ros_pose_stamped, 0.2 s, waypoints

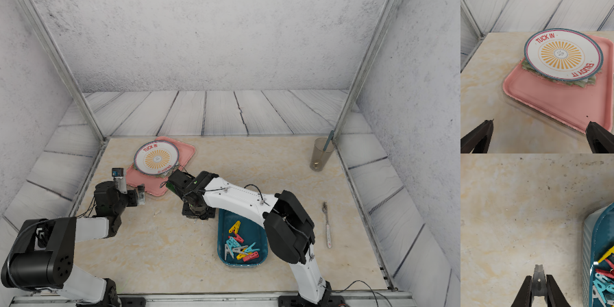R 269 46 109, 28 9 -96, -7 -99 -11, 17. L 390 326 89, 89 5 -45, 4 -100 -2, 93. Camera -153 -57 875, 67 0 -74, -1 -100 0
right_pose: {position: {x: 0.2691, y: 0.0458, z: 0.1089}, orientation: {x: -0.988, y: 0.041, z: -0.137, w: 0.050}}
right_gripper: {position: 0.0172}
left_pose: {position: {x: 0.3899, y: 0.3262, z: 0.0891}, orientation: {x: -0.853, y: -0.014, z: -0.522, w: 0.019}}
left_gripper: {position: 0.0934}

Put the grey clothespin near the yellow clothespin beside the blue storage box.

right_pose: {position: {x: 0.2762, y: 0.1154, z: 0.0753}, orientation: {x: -0.989, y: 0.054, z: -0.125, w: 0.065}}
right_gripper: {position: 0.0000}
left_pose: {position: {x: 0.3901, y: 0.3262, z: 0.0894}, orientation: {x: -0.852, y: -0.014, z: -0.522, w: 0.019}}
left_gripper: {position: 0.0941}
